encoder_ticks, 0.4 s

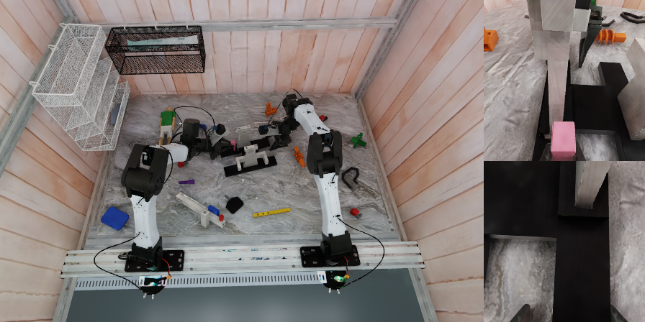R joints 9 148 130 -72 -35 -97, 473 -130 16, -10 56 -82, 97 25 5, 58. L joints -16 122 69 14 54 30, 434 37 65, 21 -90 -37, -97 -25 5, 14. Camera -148 -5 966, 49 0 -87, -2 -100 -1
2149,3734,3528,1230,1652,949,58,1866,3435,2837,2207,2662,2390,14

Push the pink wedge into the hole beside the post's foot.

2144,3705,3538,1221,1652,950,58,1871,3430,2848,2227,2677,2405,0
